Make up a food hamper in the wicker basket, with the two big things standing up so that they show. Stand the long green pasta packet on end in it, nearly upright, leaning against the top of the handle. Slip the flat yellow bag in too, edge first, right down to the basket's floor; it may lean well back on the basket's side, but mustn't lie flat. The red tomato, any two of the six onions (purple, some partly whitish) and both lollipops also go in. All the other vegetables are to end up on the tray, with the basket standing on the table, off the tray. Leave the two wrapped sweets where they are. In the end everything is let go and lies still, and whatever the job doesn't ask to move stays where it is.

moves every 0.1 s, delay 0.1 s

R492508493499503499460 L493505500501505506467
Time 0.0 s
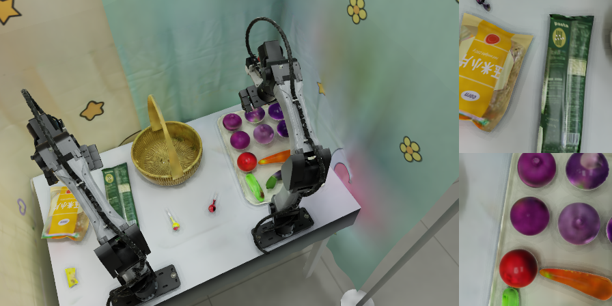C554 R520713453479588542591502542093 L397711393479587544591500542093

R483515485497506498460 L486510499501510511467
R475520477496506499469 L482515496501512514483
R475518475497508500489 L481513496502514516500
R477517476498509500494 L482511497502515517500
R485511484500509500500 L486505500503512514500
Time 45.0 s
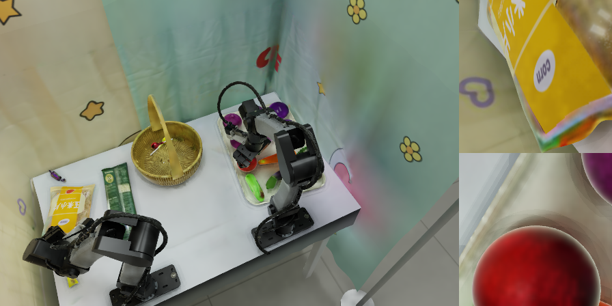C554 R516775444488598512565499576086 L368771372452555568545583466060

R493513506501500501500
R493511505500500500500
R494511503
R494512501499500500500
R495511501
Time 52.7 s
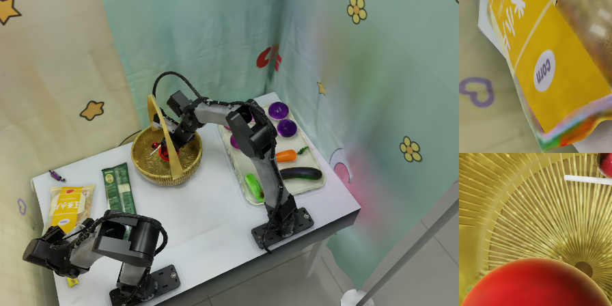C554 R444771448445583489544541580070 L368771372452555568545583466060

R495512506502502499500
R497511506502502499500
R498513505
R499510504
R500509503
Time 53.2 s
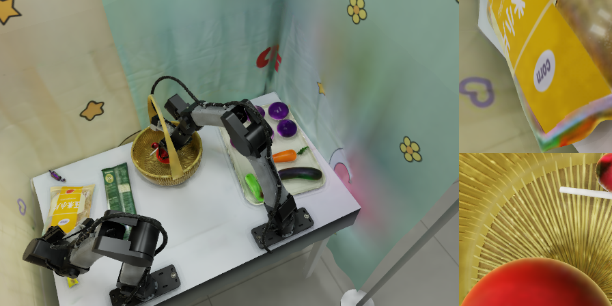C554 R442776449444582489545541580070 L368771372452555568545583466060

R501510502
R501513502
R503516501500501497500
R504517500500501496500
R506514499500501496500
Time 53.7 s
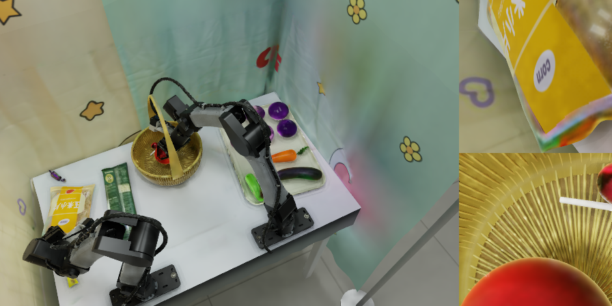C554 R440777450443582490544541580070 L368771372452555568545583466060

R505509500501501497500
R505507500501501497500
R506507500501501497500
R506507500501502497500
R505507499
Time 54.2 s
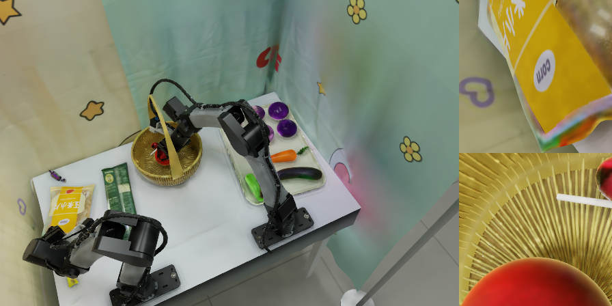C554 R440779450444582490545540580070 L368771372452555568545583466060

R504505499
hold
hold
hold
hold
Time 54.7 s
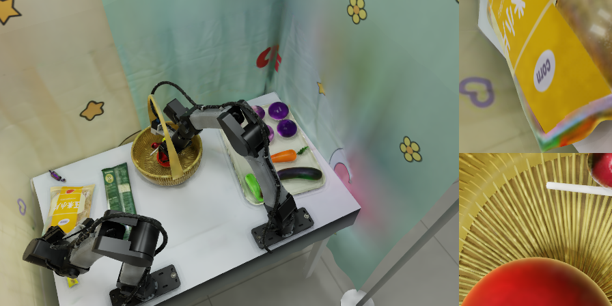C554 R442781450446584491547538580070 L368771372452555568545583466060

hold
R500498500
R500498500
R500498500
R500498500
R500498500
R500498500
R500498500
R500498500
R500498500
R500498500
R500498500
R499498501
R499498501
R499498501500499501514
R499497501500500501508
R499498501
R499498501
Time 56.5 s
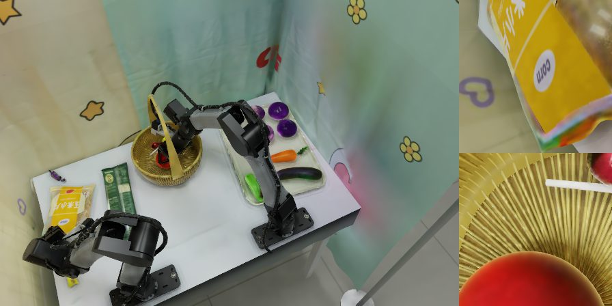C554 R442781449446584491547539579079 L368771372452555568545583466060

R499498501
R499498500
R499498500
R504492500500499499500
R509486499501499497500
R514478499502498495500
R517472500503497494500
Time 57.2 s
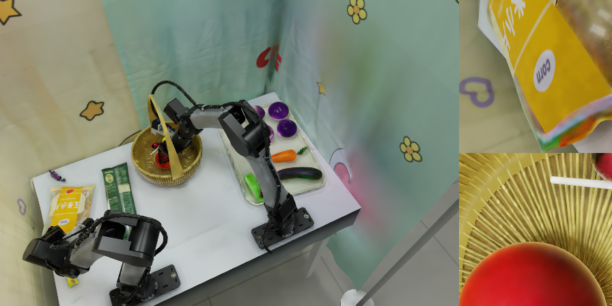C554 R443779449447584490547539579078 L368771372452555568545583466060

R530465503506495492500
R543462505508494490500
R552468506509494489500
R553475506508494488500
R550484504507493488500
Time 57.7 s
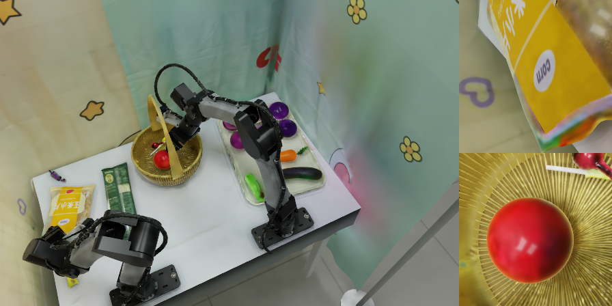C554 R453762451450586495544530585078 L368771372452555568545583466060

R551494504506493487500
R552497507505493487500
R553499508505493487500
R553504508504493487500
R553507508503492486500
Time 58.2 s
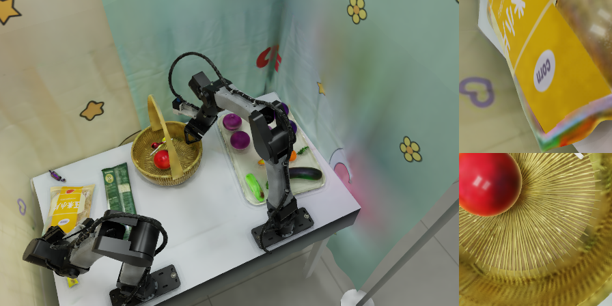C554 R469756455458591501542518589078 L368771372452555568545583466060

R553509508503492486500
R554512508502492485500
R553511508502492486500
R553512507501492486500
R551512506501493486500
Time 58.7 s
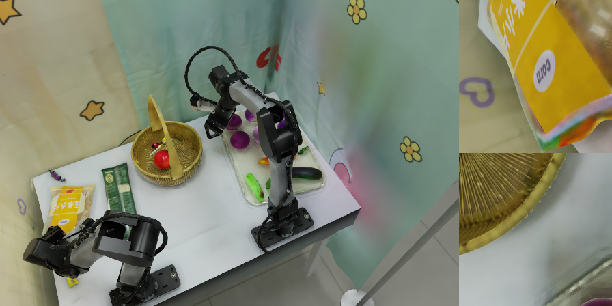C554 R487756462468594505538508592078 L368771372452555568545583466060

R548512504500493487500
R542511502499493488500
R535510500498494489500
R528509498498495490500
R524509498497496492500
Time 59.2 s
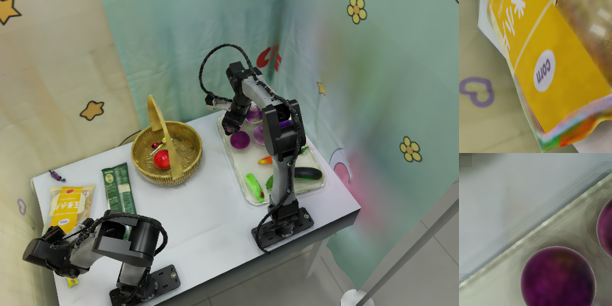C554 R501757467476597508534501594078 L368771372452555568545583466060

R522509498497497493500
R520509498497498494500
R518509497496498494500
R517509496496499494500
R517509496496499494500
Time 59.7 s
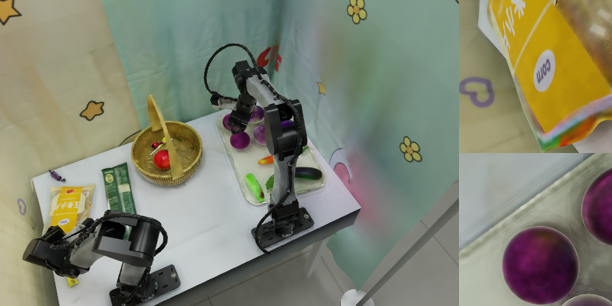C554 R506758469479597509533498594078 L368771372452555568545583466060

R517509497496499494500
R514509496496499495500
R511509495495499495500
R509509494495499495500
R508509493495499495500
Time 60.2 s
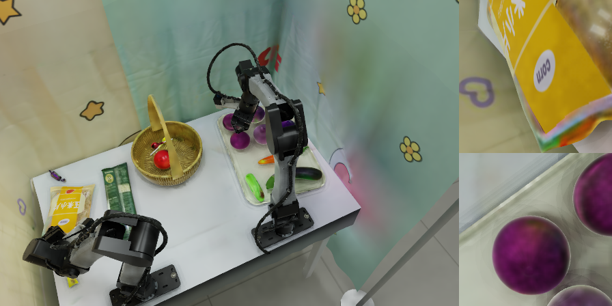C554 R509758469481598510533497594078 L368771372452555568545583466060

R508509494495499496500
R508509494495499496500
R507508494495499496500
R505507496496500497500
R503506498497500498500
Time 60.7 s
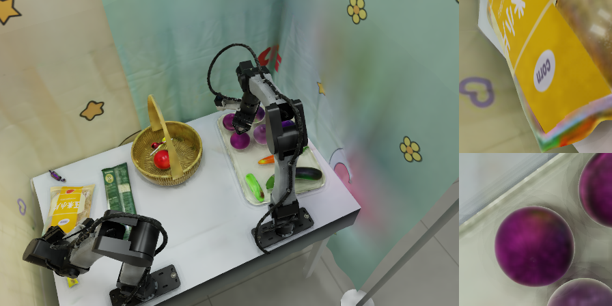C554 R510759468483598508532498595078 L368771372452555568545583466060

R501503500
hold
hold
hold
hold
hold
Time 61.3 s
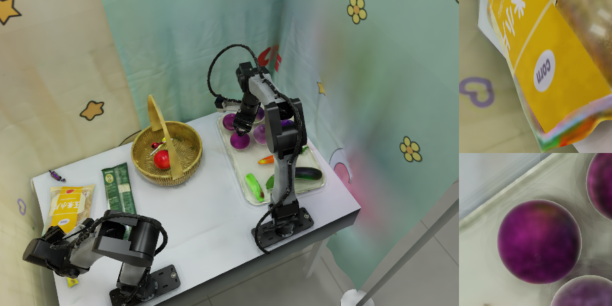C554 R511760468485599506532500595078 L368771372452555568545583466060

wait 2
R496511505502500501509
R493522510504501502509
R491535511504501502506
R491540508
R491535507
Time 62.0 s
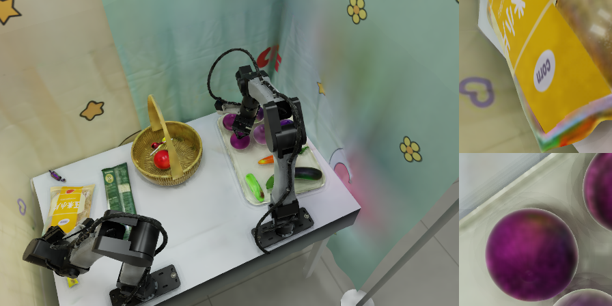C554 R511766469484599507532498595086 L368771372452555568545583466060

R491527507
R491521505502500501500
R491519502
R491518500
R493514498
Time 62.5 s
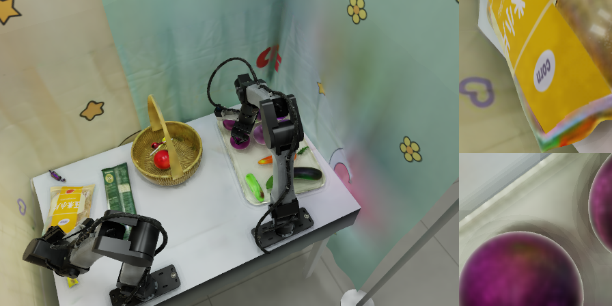C554 R510775471484598508532498595086 L368771372452555568545583466060

R494512497
R495512496
R495513494499500500500
R494514494
R494513495498500500500
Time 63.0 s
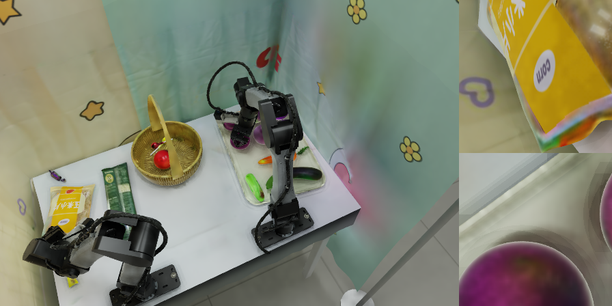C554 R509779471484598508532498595086 L368771372452555568545583466060

R495511495
R495508495
R495506495
R495505496
R495505495
R495505495
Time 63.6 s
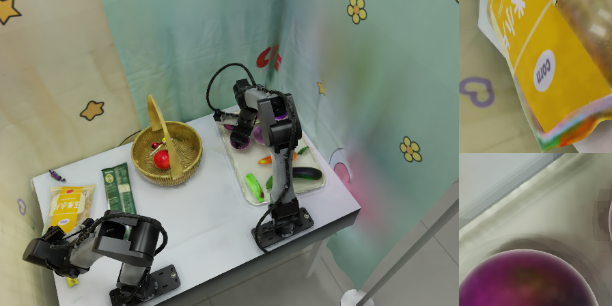C554 R509781471484599507532499595086 L368771372452555568545583466060

R496504496
R498502498
hold
hold
hold
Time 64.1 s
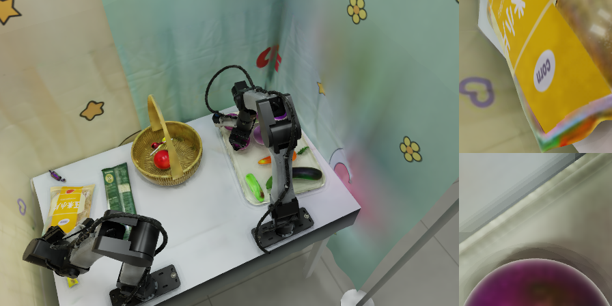C554 R508782470484599506532499595086 L368771372452555568545583466060

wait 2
R500499500500500500495
R500499500500500500495
R500499500500500500490
R500499500500500500490
R500499500500500500490
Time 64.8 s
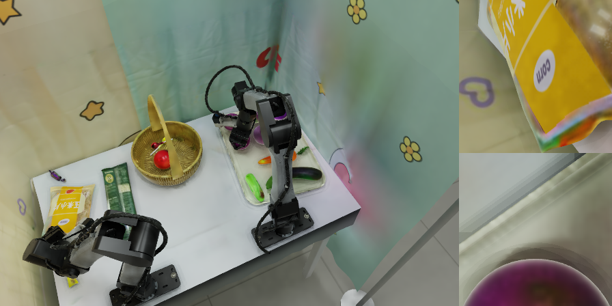C554 R508782470484599506532499595077 L368771372452555568545583466060

R500499500500500500490
R500499500500500500490
R500499500500500500490
R500499500500500500490
R500499500500500500490
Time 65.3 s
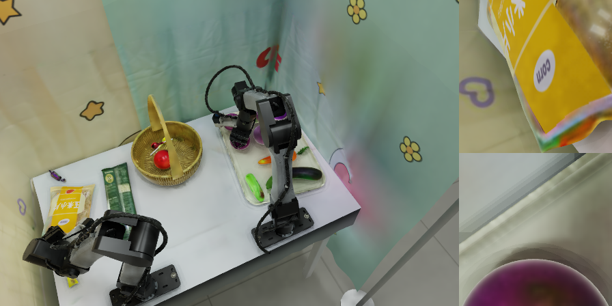C554 R508782470484599506532499595069 L368771372452555568545583466060

R500499500500500500495
R500499500500500500495
R500499500500500500495
R500499500500500500505
R502486493497500500500
R504473487494499499500
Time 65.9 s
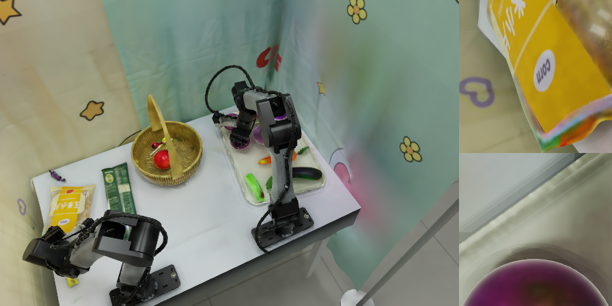C554 R508782469484599506532499595068 L368771372452555568545583466060

R497452485492497501500
R489435487493495504500
R469435485492492507500
R453445478490490509500
R449464473488489508500
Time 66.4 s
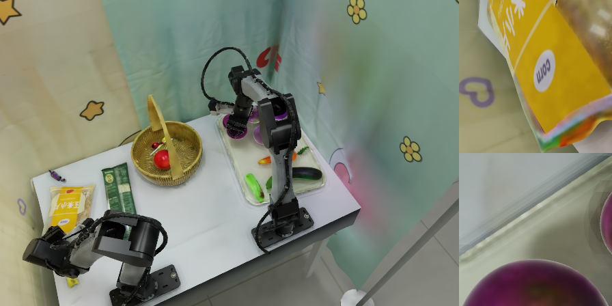C554 R502764469481598500528505596068 L368771372452555568545583466060

R454481473487491506500
R460492476486493505500
R474496483489497503500
R471495485491497504500
R467495485493496505500
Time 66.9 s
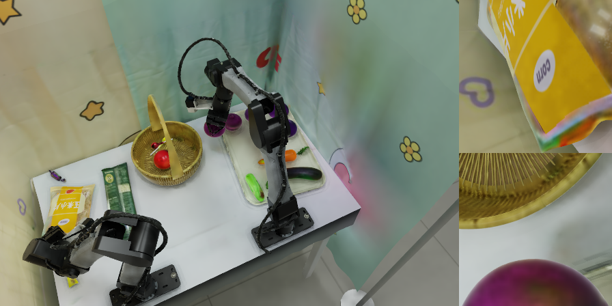C554 R485755462474596488515516598068 L368771372452555568545583466060

R459495485493494507500
R467498487494495506500
R469501486494496506500
R471505485494496506500
R469505485495496506500
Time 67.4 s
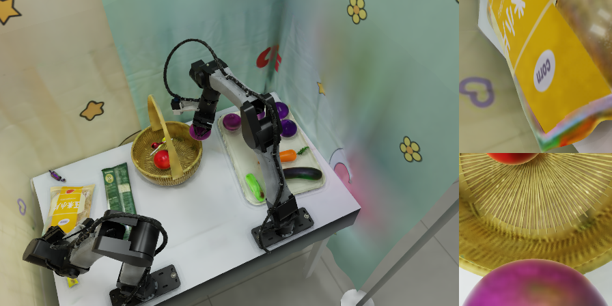C554 R472753457470593481507522597068 L368771372452555568545583466060

R469505487496496507500
R475504493497497506500
R480504495498498505500
R484506496498498504500
R485506496499498504500
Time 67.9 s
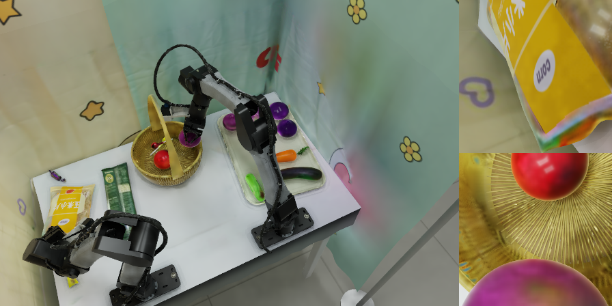C554 R464755451467591476501526597068 L368771372452555568545583466060

R487507495498498503500
R489508495498499503500
R490510494497499502500
R490510494497499502500
R491508495498499502500
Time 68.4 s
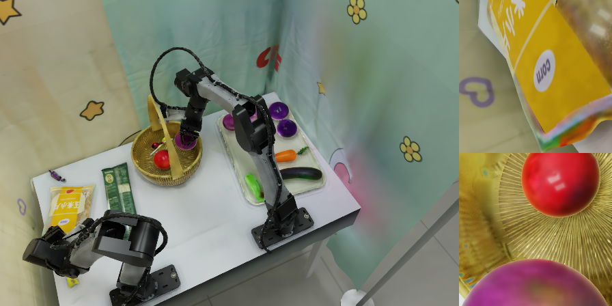C554 R461755449466590475498526596068 L368771372452555568545583466060

R493508497
R495507498
R496506500
R496506500
R496506499
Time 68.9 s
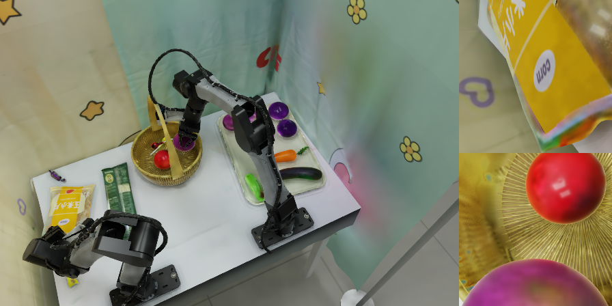C554 R459756448465590474498527596068 L368771372452555568545583466060

R497505499
R498504499
R499502500
hold
hold
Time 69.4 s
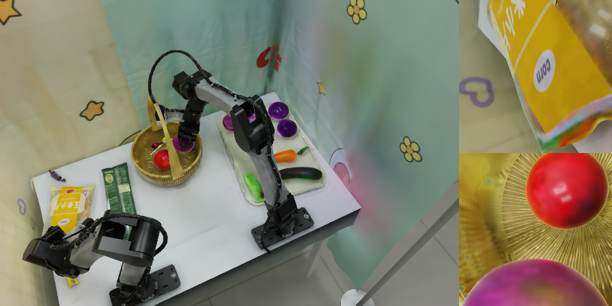C554 R459757448464589473497528596068 L368771372452555568545583466060

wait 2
R495511496498501498500
R489523492496502496500
R489532487494502493500
R491532486494502493500
R495526489495502494500
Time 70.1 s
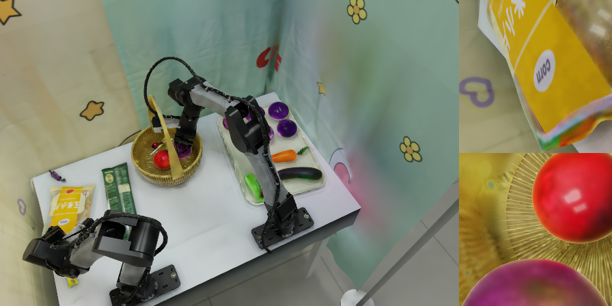C554 R456765445468589468499533594068 L368771372452555568545583466060

R498516494497503496500
R499513497499502497500
R500512496499502497500
R500512496499501497500
R500509498
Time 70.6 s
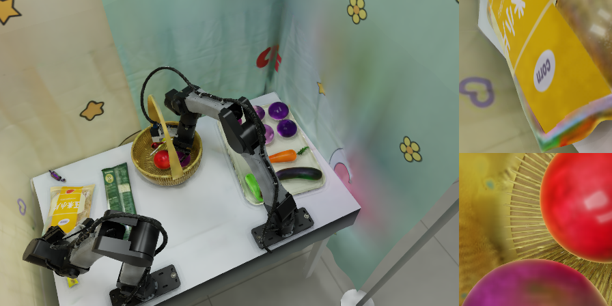C554 R455771441472589465502537593068 L368771372452555568545583466060

R501508499
R502508499
R502509498500500498500
R501508498
R501506499
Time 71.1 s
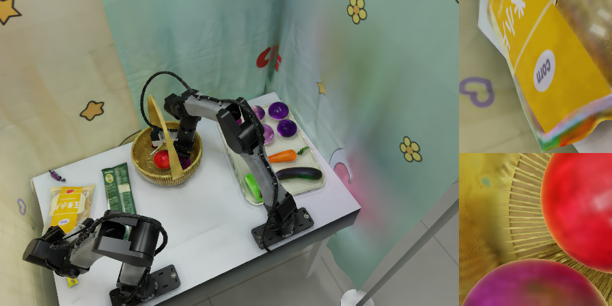C554 R455775440473589463503539592068 L368771372452555568545583466060

R502505500
R502503501
R501501502
R501501501
R502501501
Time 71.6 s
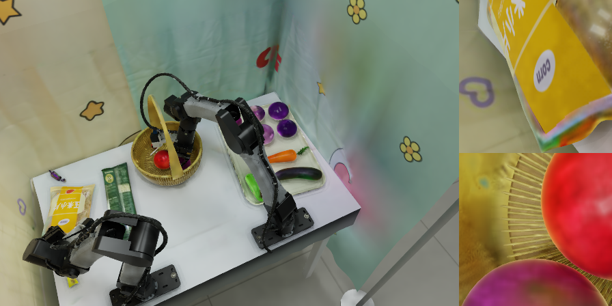C554 R454776439473589463503539592068 L368771372452555568545583466060

R502501501
R502501501
R502501501
R502501501
hold
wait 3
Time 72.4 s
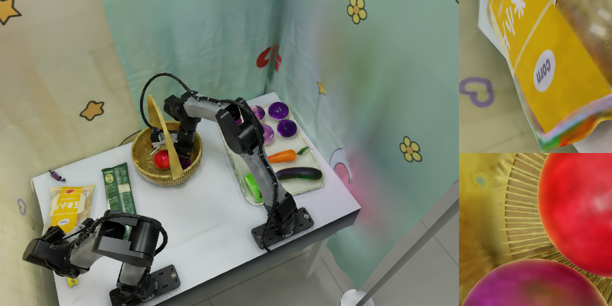C554 R455776440474590464503538592068 L368771372452555568545583466060

R500500499499500500514
R500500499499500500508
hold
hold
hold
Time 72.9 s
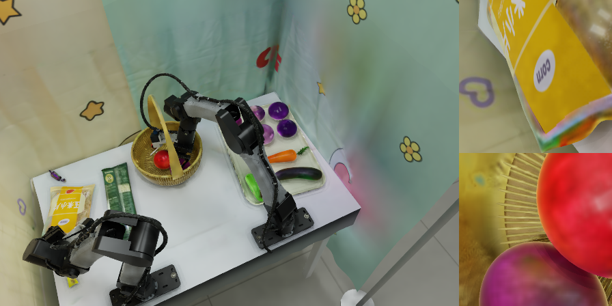C554 R455776440474590464503538592077 L368771372452555568545583466060

hold
hold
R503493500500500499500
R505486500500501498500
R508475504502501497500
R510466509504501498500
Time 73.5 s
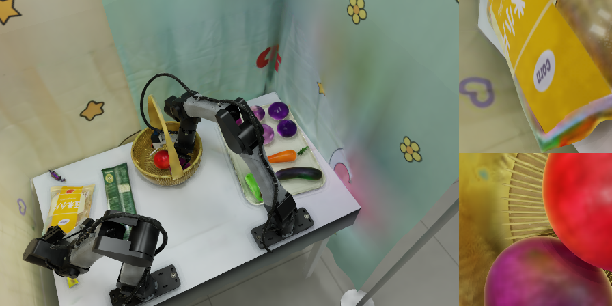C554 R456776439476590463504539592077 L368771372452555568545583466060

R520457521508502498500
R530451530512503497500
R536453537514504498500
R537457539515503499500
R534465535514501499500
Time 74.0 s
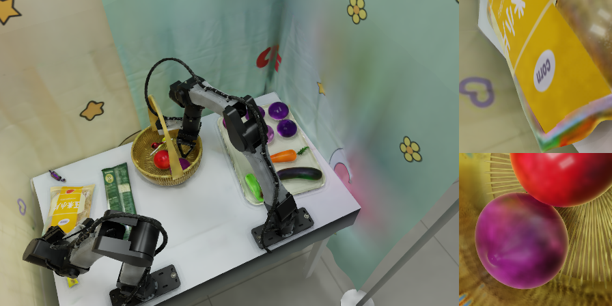C554 R462765448478593470510533594077 L368771372452555568545583466060

R533474534513501499500
R534479535512501499500
R534481536512501499500
R534481538513501499500
R533484538513500499500
